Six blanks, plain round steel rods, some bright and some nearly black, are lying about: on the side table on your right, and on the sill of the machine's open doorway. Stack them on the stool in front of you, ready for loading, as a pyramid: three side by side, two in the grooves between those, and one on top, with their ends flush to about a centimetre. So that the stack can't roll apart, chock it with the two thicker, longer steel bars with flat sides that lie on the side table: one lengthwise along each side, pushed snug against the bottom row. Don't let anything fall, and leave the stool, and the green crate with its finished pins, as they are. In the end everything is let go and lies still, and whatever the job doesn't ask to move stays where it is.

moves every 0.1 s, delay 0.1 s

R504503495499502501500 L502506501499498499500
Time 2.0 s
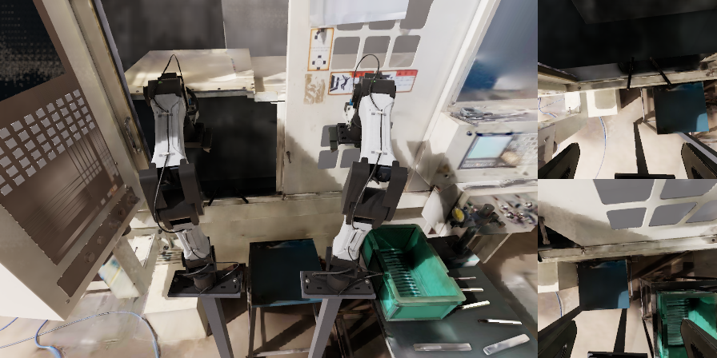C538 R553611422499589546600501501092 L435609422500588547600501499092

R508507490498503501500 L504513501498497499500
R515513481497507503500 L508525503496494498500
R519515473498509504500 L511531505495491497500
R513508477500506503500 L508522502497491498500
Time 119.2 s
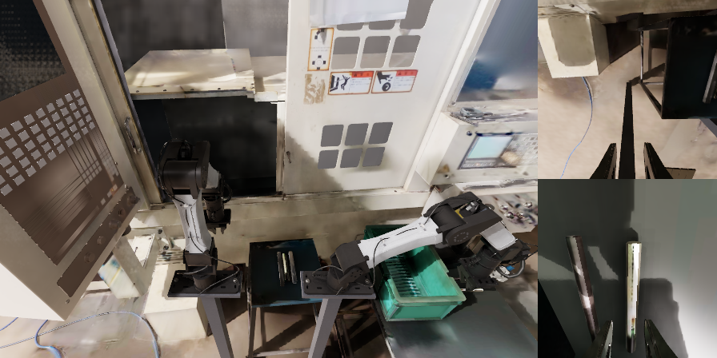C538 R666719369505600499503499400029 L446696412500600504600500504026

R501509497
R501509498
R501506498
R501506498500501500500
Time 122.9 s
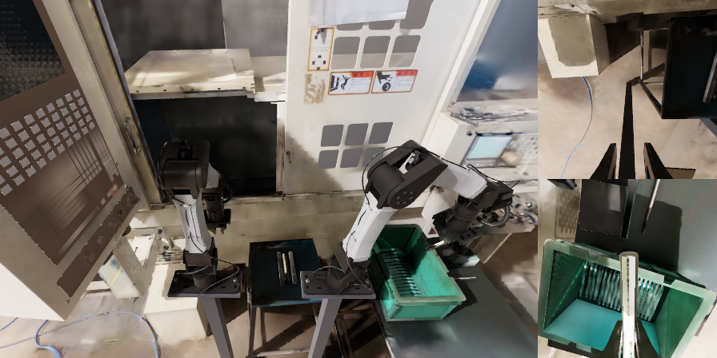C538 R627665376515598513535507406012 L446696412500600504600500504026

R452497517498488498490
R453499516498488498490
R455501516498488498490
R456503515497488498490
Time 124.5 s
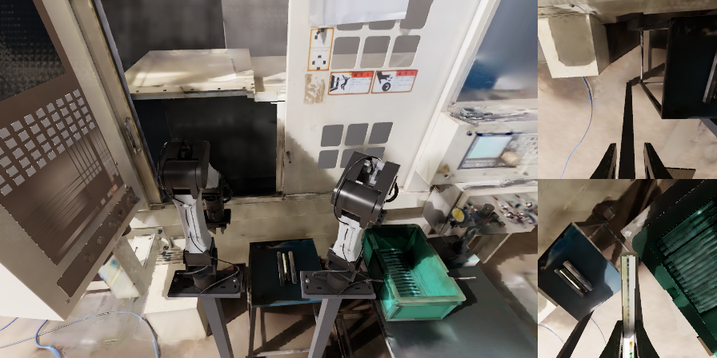C538 R573678401503599513582505443012 L446696412500600504600500504026

R464524504496491500490
R464527501494491500490
R464528500494491500490
R465529499494492499490
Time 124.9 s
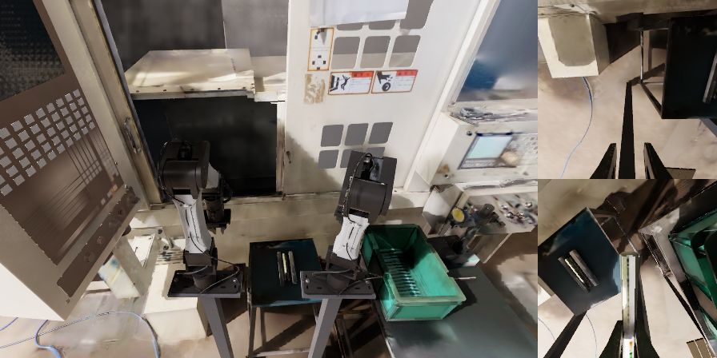C538 R561685406501599512589505455012 L446696412500600504600500504026

R466529498494493499490
R467530496494493499490
R469530496495493498490
R470530495495493498490
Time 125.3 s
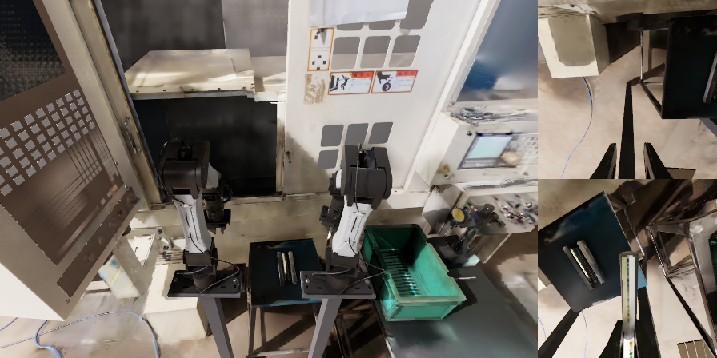C538 R548695410498600508595504468012 L446696412500600504600500504026

R471531494495493498490
R472532493495493497490
R473532493495493497490
R474532493496493497490
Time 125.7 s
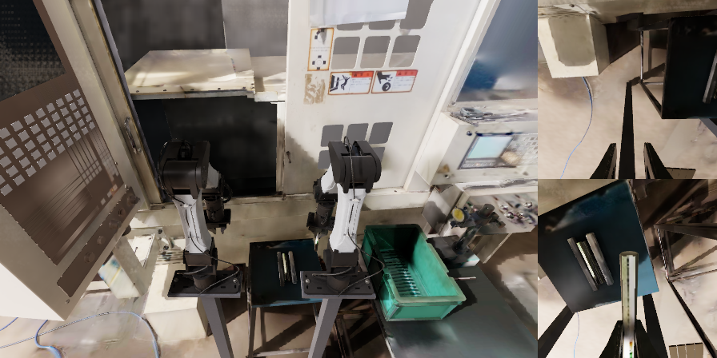C538 R539705412497600505597504477012 L446696412500600504600500504026

R475531497498493496490
R475529500500493496490
R475528503501493497490
R475528505502493497490
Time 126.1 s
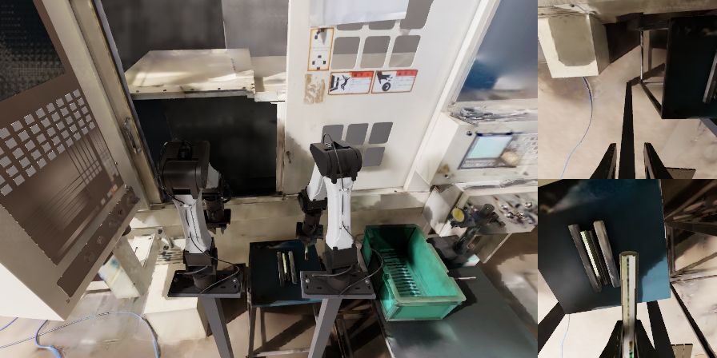C538 R529717411498600502599503487012 L446696412500600504600500504026

R475529505502492497490
R477530503502492497490
R480530501502493497490
R484526500502495496490
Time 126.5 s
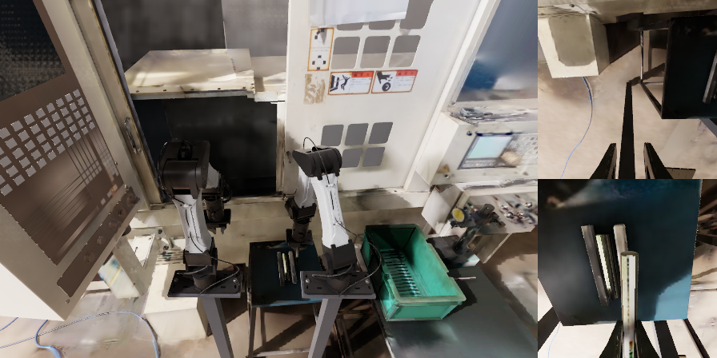C538 R521728413497600504600503497012 L446696412500600504600500504026

R488520499501496496490
R492516500502497497490
R495514501502498497490
R497512499502499497490
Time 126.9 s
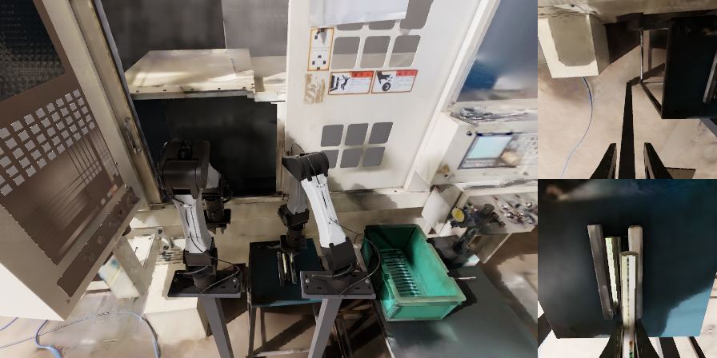C538 R516736414498600504600502502012 L446696412500600504600500504026

R498509498501499497490
R498507499501499497490
R498506500502499498490
R498504499502499498490
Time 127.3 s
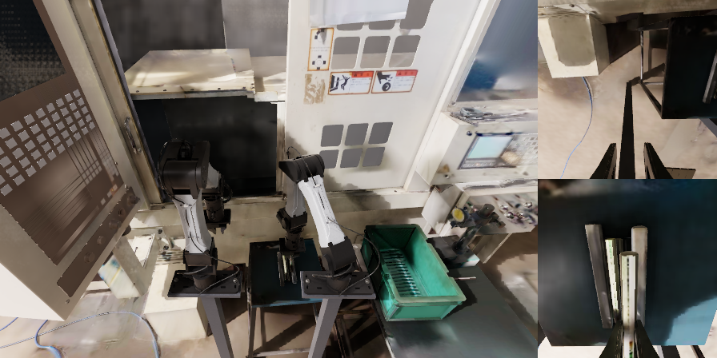C538 R515741414498600504600502503012 L446696412500600504600500504026

R499504497501499497490
R499505497501499497490
R499504498501499497490
hold
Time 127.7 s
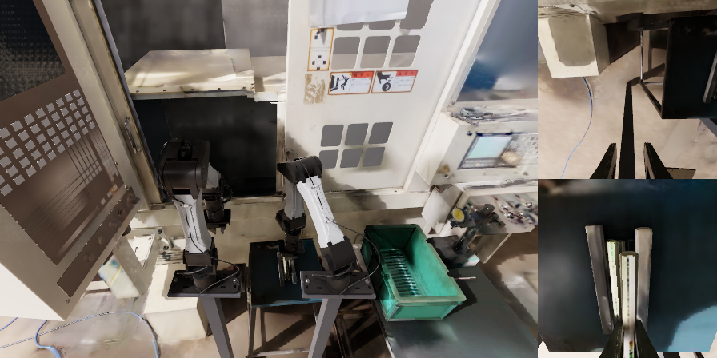C538 R515743414498600504600502504012 L446696412500600504600500504026

hold
R500498499
R501498498
R501498499
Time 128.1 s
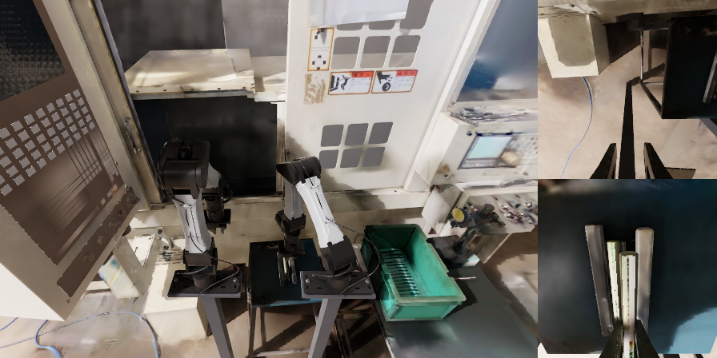C538 R515743414499600504600501505012 L446696412500600504600500504026

R502498499
R501498499
R501498499
R501498499
R501498499
R501498499
R501498499
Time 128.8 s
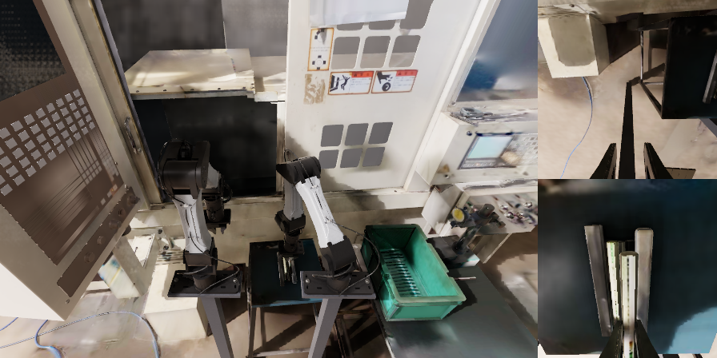C538 R515743414499600505600500505012 L446696412500600504600500504026

R501498498
R501498499
R500498498
R500498498
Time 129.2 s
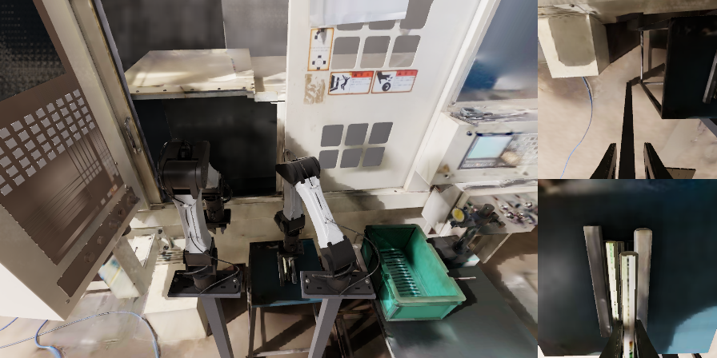C538 R515743414500600505600499505012 L446696412500600504600500504026

R500498498
R501498499
R501498499
R501498499
R501498499
R501498499
R501498499
R501498499
R500498500
R499498501
R499498502
R499498502
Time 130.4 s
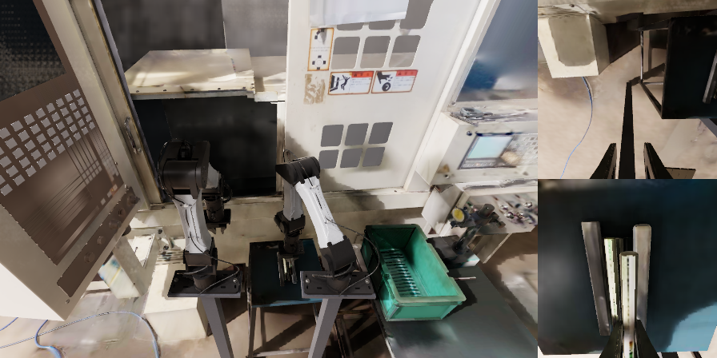C538 R515743413501600505600499505012 L445696412500600504600500504026

R498506503
R497512503
R496516503
R497516502
R498516500
R497515501501499501490
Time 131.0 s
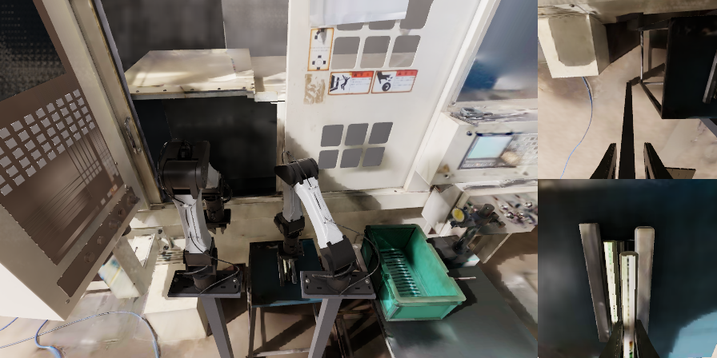C538 R515746413501600505600499505012 L445696412500600504600500504026

R497516502
R497515500
R497514500
R497513500
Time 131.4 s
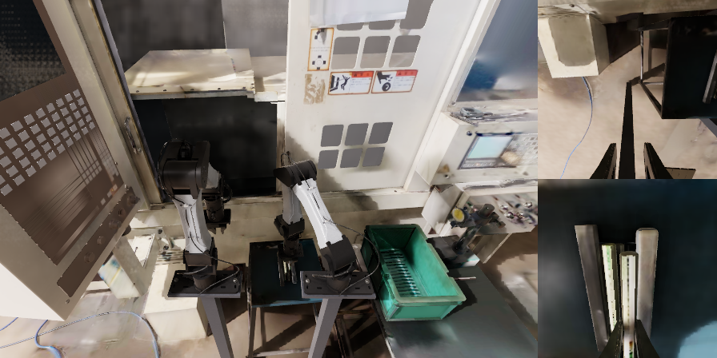C538 R515749414500600506600500505012 L445696412500600504600500504026

R497513501
R497511500
R497509500
R497507500
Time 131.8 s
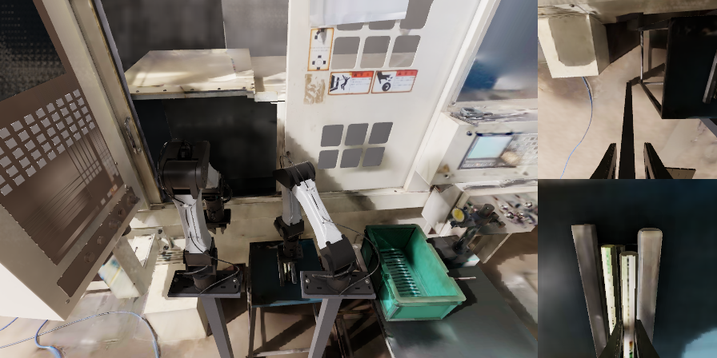C538 R514751414500600506600500505012 L445696412500600504600500504026

R497507500
R498507500
R498507501
R498507500
R498507500
R498507500
R498507500
R498507500
R498507500
R498507500
R499506500
R499503500
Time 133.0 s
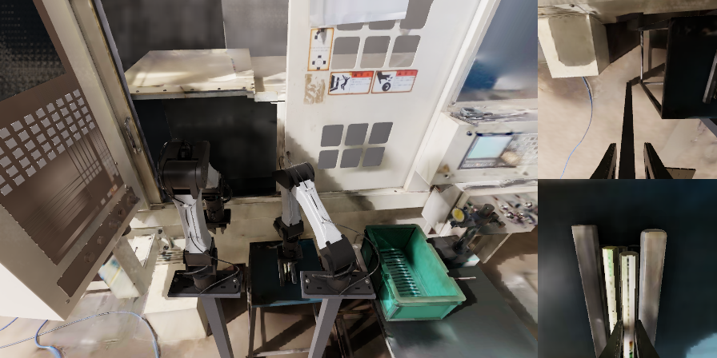C538 R514752414500600506600500505012 L446696412500600504600500504026

hold
hold
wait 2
R499501500500500500525
R499501500500500500525
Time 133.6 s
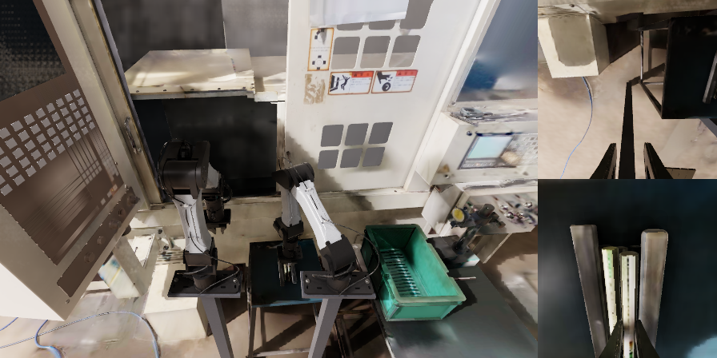C538 R514752414500600506600500506015 L446696412500600504600500504026

R500501499499500500518
hold
hold
R501501498
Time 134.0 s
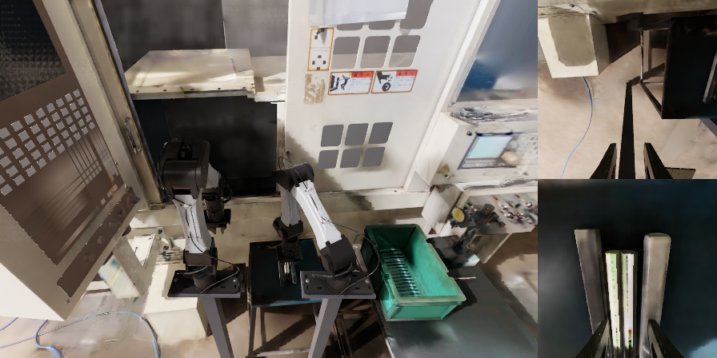C538 R513752414500600506600500506035 L446696412500600504600500504026

R497492505501500501500
R494484512504500502500
R502468503500502501500
R512452492497504499500
R521440490496508500500
R527437493497512502500
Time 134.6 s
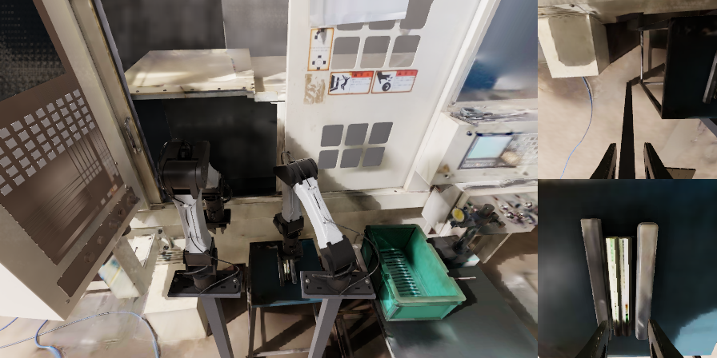C538 R515743412502600503600498505035 L446696412500600504600500504026

R536438494497517503500
R538441493496519504500
R540444490497519504500
R540446488498519505500
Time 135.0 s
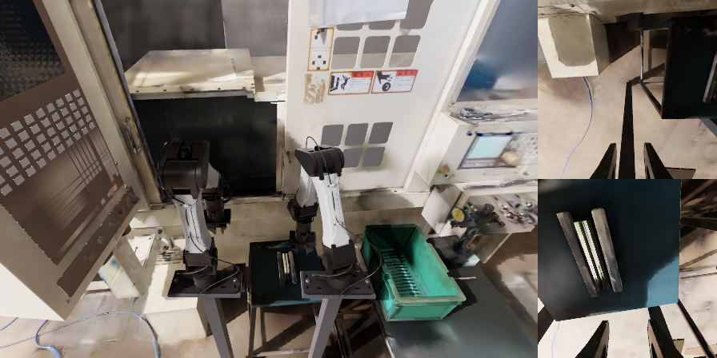C538 R528723408503600496599497487035 L446696412500600504600500504026

R542448486499518504495
R543450485500517504495
R544452483501517504500
R544454482501517503500
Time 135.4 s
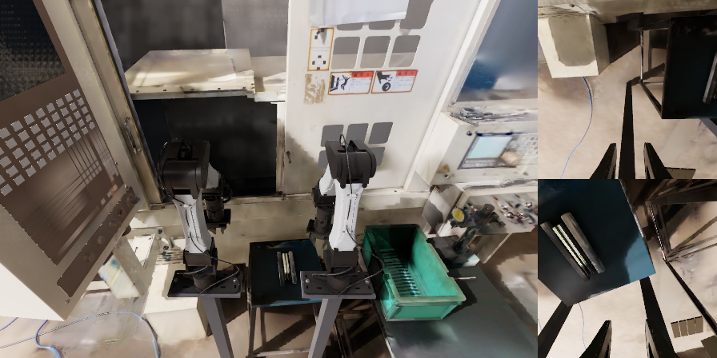C538 R545703403499600491592498461031 L445696412500600504600500504026

R544457481502516503500
R545458482503516502500
R547459487505516501500
R548459490507515499500
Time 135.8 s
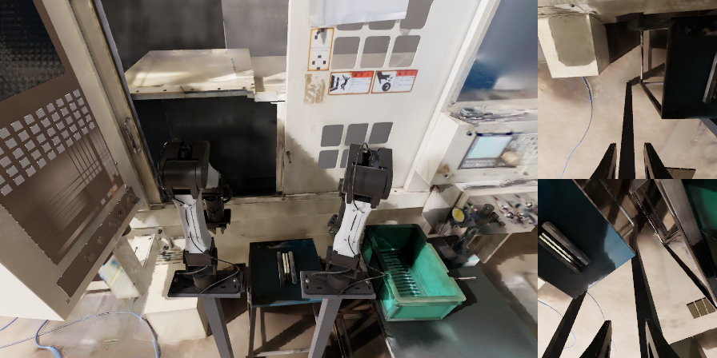C538 R558692394495599489582498442031 L445696412500600504600500504026

R545466490507513499500
R541472490506511499500
R536476490505509499500
R537479489504509498500
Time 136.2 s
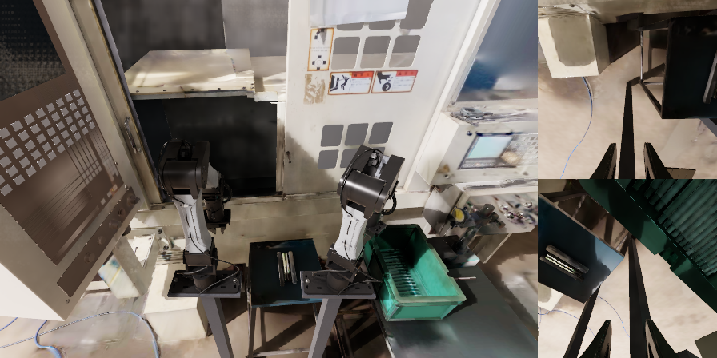C538 R572682389493599493569500427031 L445696412500600504600500504026

R539481488504509498500
R538483487504509498500
R538486485504509499500
R538489484503509500500
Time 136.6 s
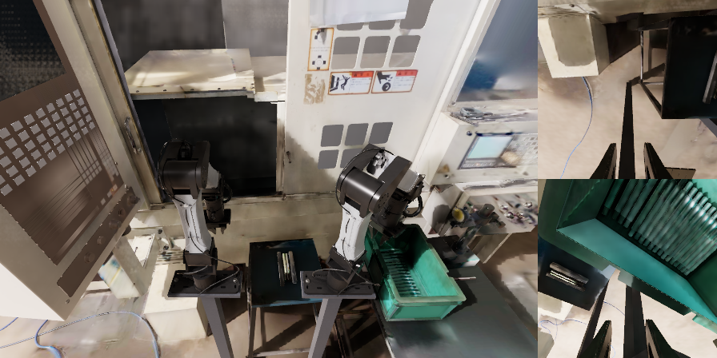C538 R584677385494600497558501418031 L445696412500600504600500504026

R538490485503508500500
R538492485503508499500
R539493484504508499500
R538493484504508499500
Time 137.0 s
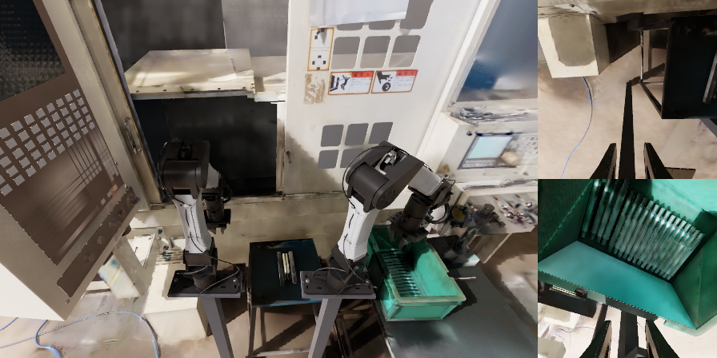C538 R599675379495600499545501411031 L445696412500600504600500504026

R538494485505507498500
R539494486505507498500
R538495487505507498500
R539497487506507498500
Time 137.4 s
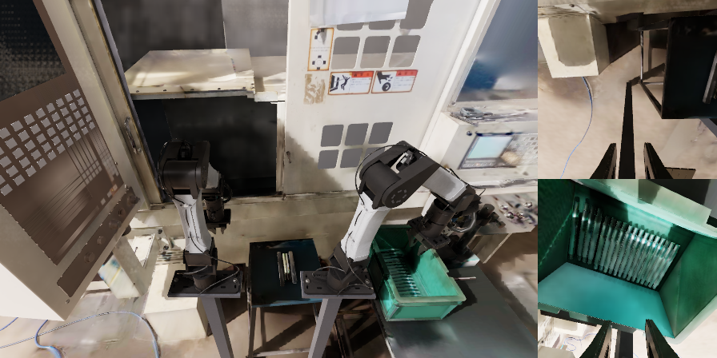C538 R612674373497600501536502407031 L445696412500600504600500504026

R540499487506507498500
R540499488506507497500
R541502489506507497500
R542504489507507497500
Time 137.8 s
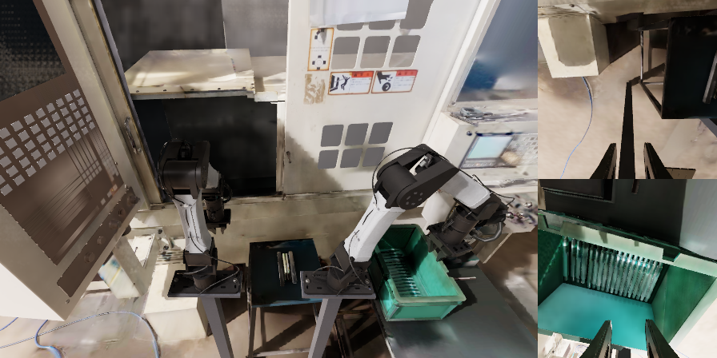C538 R624675369499600505527505404031 L445696412500600504600500504026

R541506489507507498500
R539510489507507499500
R540512490507507499500
R538514491506507499500
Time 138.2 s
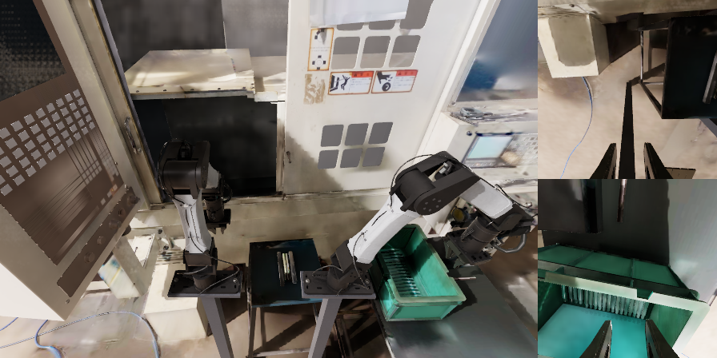C538 R637679365500600509520509402031 L445696412500600504600500504026

R537517492506508499500
R537519494505508499500
R536520495505509499500
R534522499503509498500
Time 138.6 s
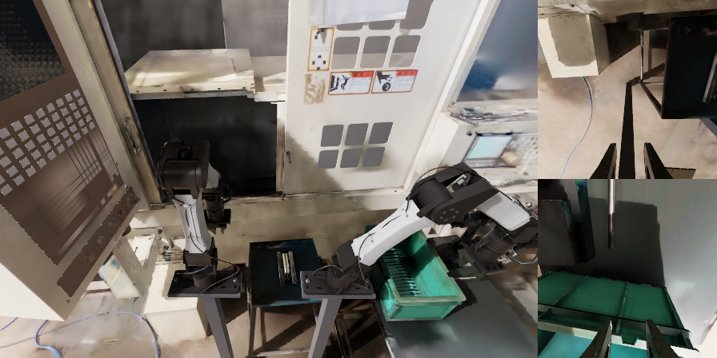C538 R648686363501599511514511402031 L445696412500600504600500504026

R534523503502509498500
R532523505501508498500
R530524511499507498500
R527525516498505497500
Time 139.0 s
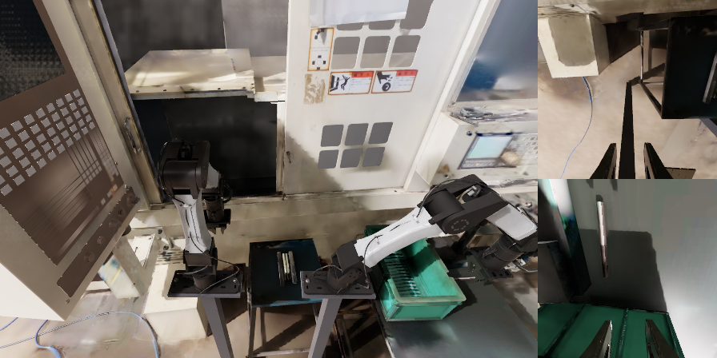C538 R658695364503599511507511401031 L445696412500600504600500504026

R524523520497504497500
R516515514497503498500
R512513509497503498500
R512512506497503497500
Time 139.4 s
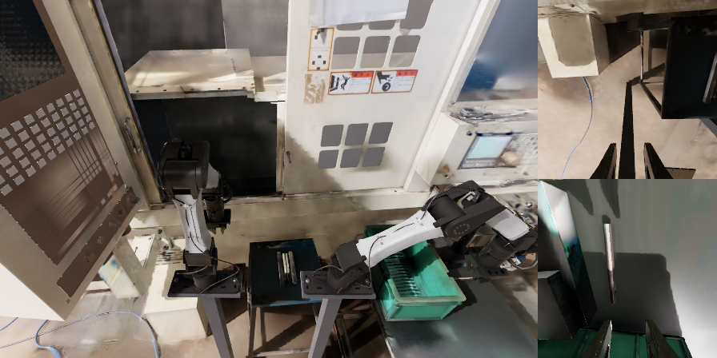C538 R664703370505599509505509401031 L445696412500600504600500504026

R511513506497502498500
R507513507
R506510505
R505507503
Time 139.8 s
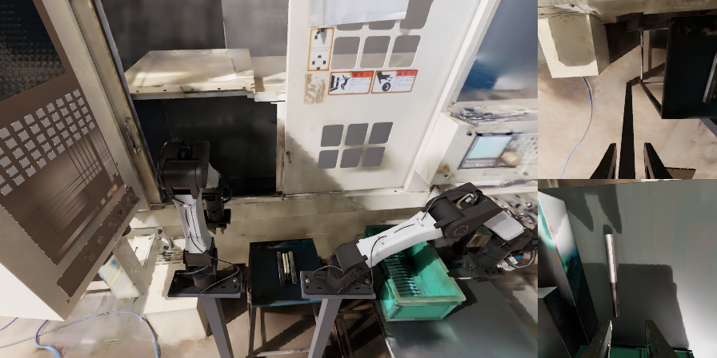C538 R666707372506600507503507400031 L445696412500600504600500504026

R506506502
R505507502
R504508503
R503508503499500499500
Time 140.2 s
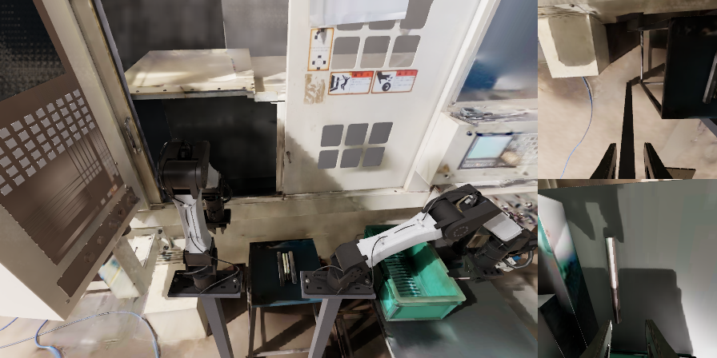C538 R667710373507600507503506400031 L445696412500600504600500504026

R503507502
R503505501
R502503500
R502502500
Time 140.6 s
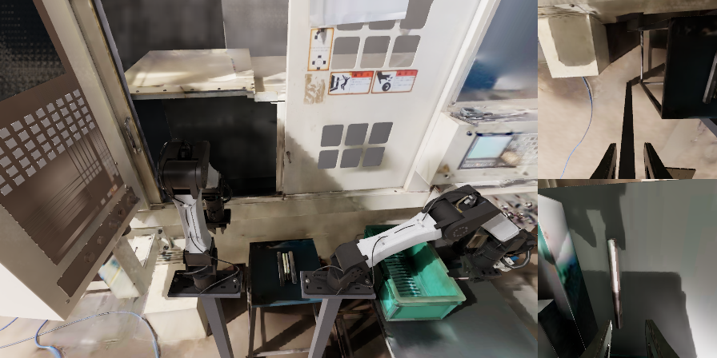C538 R667711374507600506503506400031 L445696412500600504600500504026

R502501500
R502501500
R502501500
R502501500
R502501500
R502501500
R502501500
R502501500
R502501500
R502501500
R502501500
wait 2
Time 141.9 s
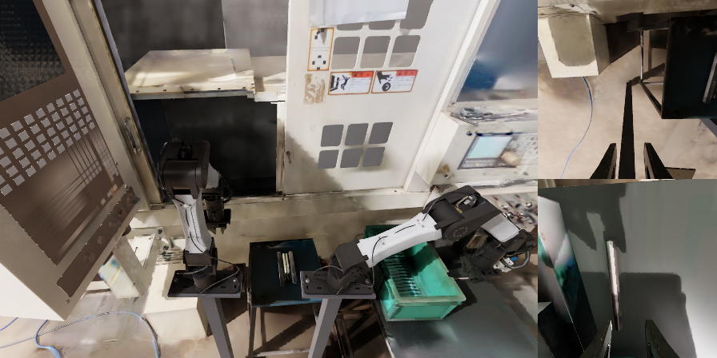C538 R667711374507600506503506400031 L445696412500600504600500504026

hold
R501510503500499500495
R501518506500498500495
R499523508
R497518506
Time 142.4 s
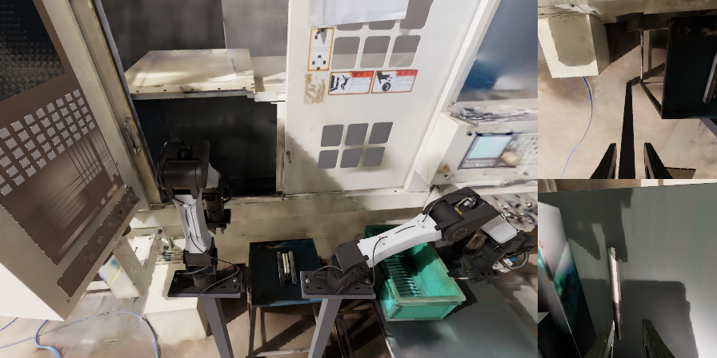C538 R668716375508600506504506400027 L445696412500600504600500504026

R499513504500498501500
R501508503
R502508503
R500509503
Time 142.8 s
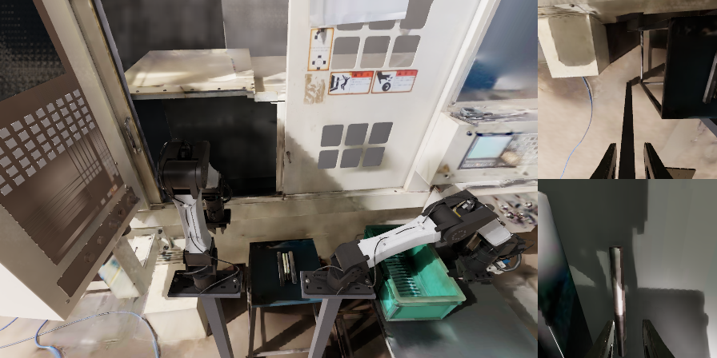C538 R668720376507600506505505400027 L445696412500600504600500504026

R499509504
R499506502
R499506502500499500500
R500506502
